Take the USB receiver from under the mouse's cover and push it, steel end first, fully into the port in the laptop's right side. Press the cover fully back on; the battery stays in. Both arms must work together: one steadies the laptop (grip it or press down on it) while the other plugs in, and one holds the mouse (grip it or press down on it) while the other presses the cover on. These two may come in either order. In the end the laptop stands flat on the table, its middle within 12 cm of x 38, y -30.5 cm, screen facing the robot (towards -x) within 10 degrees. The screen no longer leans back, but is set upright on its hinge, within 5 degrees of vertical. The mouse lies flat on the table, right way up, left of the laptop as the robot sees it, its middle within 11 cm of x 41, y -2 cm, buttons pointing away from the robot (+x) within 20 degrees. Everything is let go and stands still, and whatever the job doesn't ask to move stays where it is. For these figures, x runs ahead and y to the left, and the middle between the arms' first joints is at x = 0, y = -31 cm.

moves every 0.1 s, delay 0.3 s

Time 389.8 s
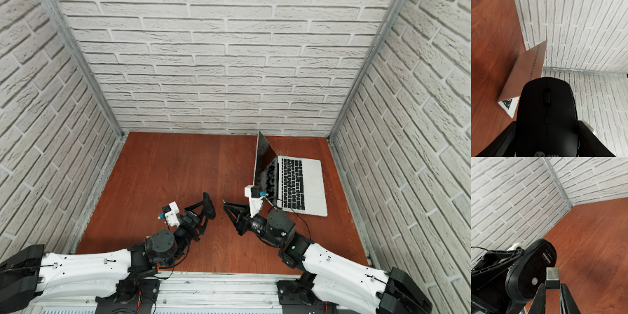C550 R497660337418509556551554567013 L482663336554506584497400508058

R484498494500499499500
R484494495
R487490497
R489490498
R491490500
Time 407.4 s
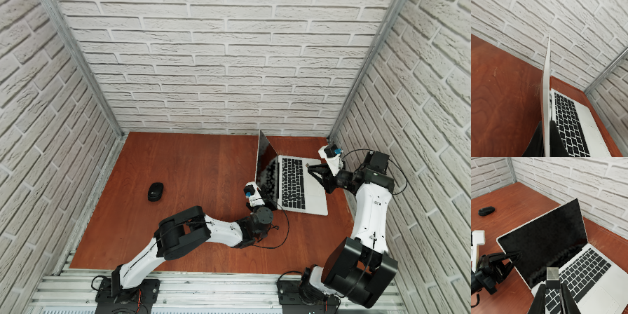C550 R569651367437543565572501570013 L533685371515504599584447490005

L526492490504500528497
L527493488505499529497
L524493488504499525497
L519493488504499521497
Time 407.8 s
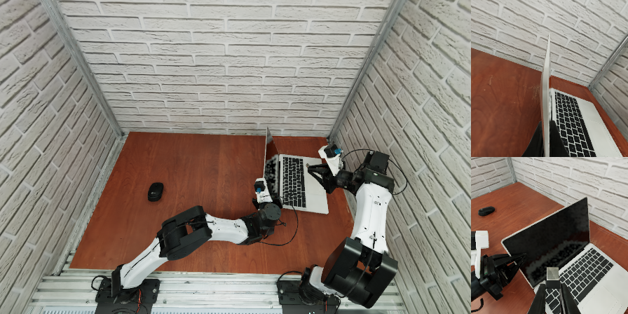C550 R569651367437543565572501570013 L539682372515505599592462488005

L511492490502500515497
L507489490502500510497
L502489489502500507497
L499487489502501506497
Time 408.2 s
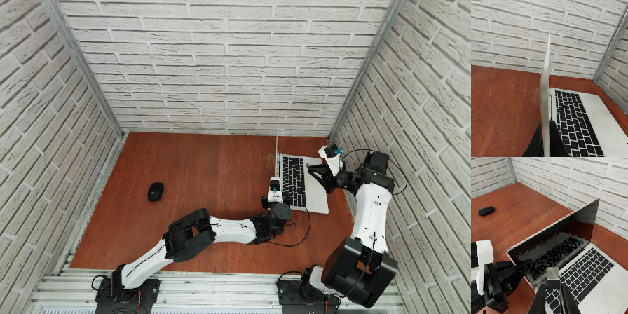C550 R569651367437543565572501570013 L545679372514505599597482487005

L494487488502503506497
L490487488502506506497
L486486487503507505497
L486486486503507505497
